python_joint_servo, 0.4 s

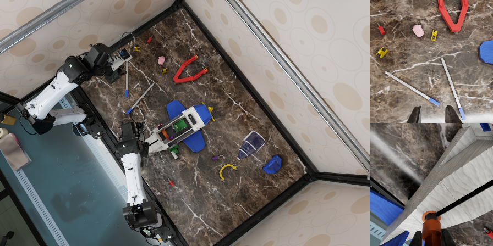R joints 69 106 89 -72 1 19, 131 14 133, -1 0 -100, 74 -67 0, 19. L joints 7 66 74 -65 6 10, 279 322 263, 53 -5 -85, -9 -100 0, 24. Camera 262 -157 1346, 9 12 -99, 81 -59 0
right.servo_j([1.199, 1.846, 1.553, -1.263, 0.011, 0.330])
right.gripper.move(0.019)
left.servo_j([0.122, 1.160, 1.284, -1.138, 0.109, 0.173])
left.gripper.move(0.024)

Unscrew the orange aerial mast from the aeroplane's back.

right.servo_j([1.207, 1.839, 1.555, -1.267, 0.022, -0.762])
right.gripper.move(0.014)
left.gripper.move(0.023)
